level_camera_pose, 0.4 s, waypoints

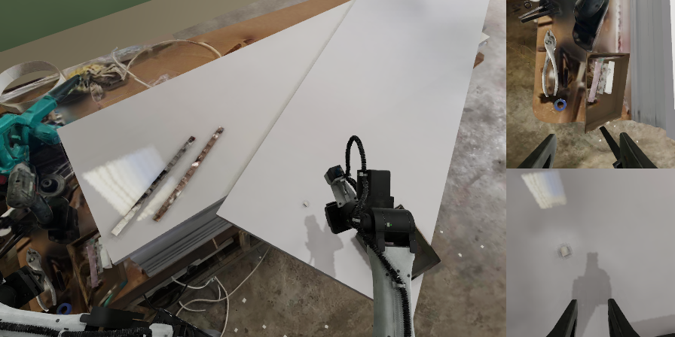R 208 689 277, -17 87 47, 94 0 34, 29. L -519 697 99, -20 87 46, 81 -11 57, 59. Camera 970, 0 86 50, 100 0 0
R552672319483587547594500534029 L370674275480587546581489557059

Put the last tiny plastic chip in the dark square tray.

R543672325472582550586499551030 L370674275480586546582489557059
